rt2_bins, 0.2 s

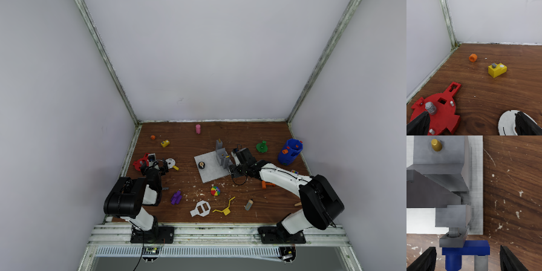R 312 -120 72, 46 20 -87, 30 -95 -6, 71. L 353 346 98, 94 28 -21, 26 -96 -10, 94. Camera -130 49 910, 64 2 -77, 0 -100 -2

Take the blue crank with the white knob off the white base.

0 128 128 128 128 128 128 164 128 128 128 128 128 128 0
